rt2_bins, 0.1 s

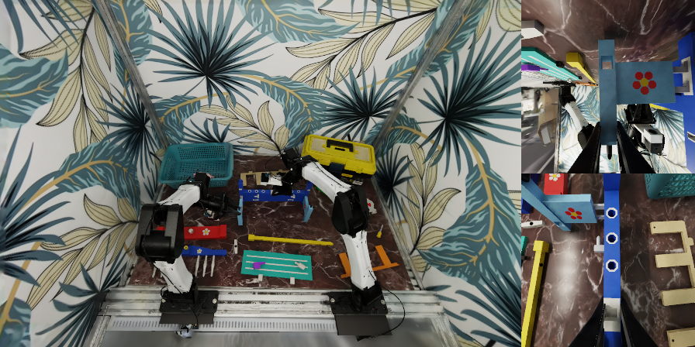R 422 -8 97, 1 50 -86, 100 2 2, 18. L 307 148 126, 0 -86 -51, 100 -1 1, 20. Camera -114 68 893, 63 -1 -78, 0 -100 2

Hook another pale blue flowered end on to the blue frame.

0 128 128 128 128 129 128 255 130 128 127 129 129 128 255
